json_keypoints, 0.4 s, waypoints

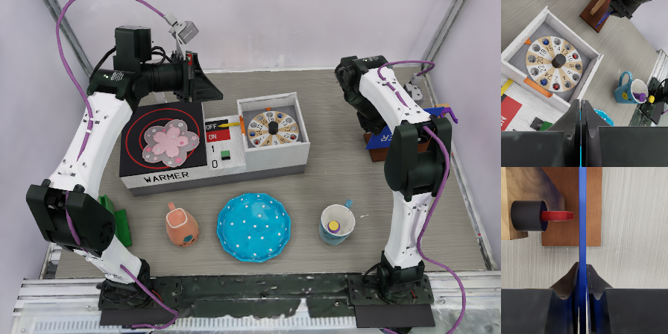R 393 -323 134, 8 -67 -74, -99 -11 -1, 3. L 367 96 330, 37 -86 -36, -71 -51 48, 0. Camera -193 7 938, 51 2 -86, -1 -100 -3
{"right": {"points": [383.6, -243.0, 222.8, 404.7, -322.1, 134.3, 381.8, -324.6, 134.1]}, "left": {"points": [322.3, 199.3, 373.0, 359.5, 91.3, 335.0, 373.8, 101.4, 325.3]}}

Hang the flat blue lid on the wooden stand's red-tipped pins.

{"right": {"points": [389.8, -241.6, 223.4, 409.6, -320.7, 134.8, 389.7, -322.9, 134.5]}, "left": {"points": [322.3, 199.4, 372.7, 359.5, 91.3, 334.9, 373.8, 101.4, 325.3]}}
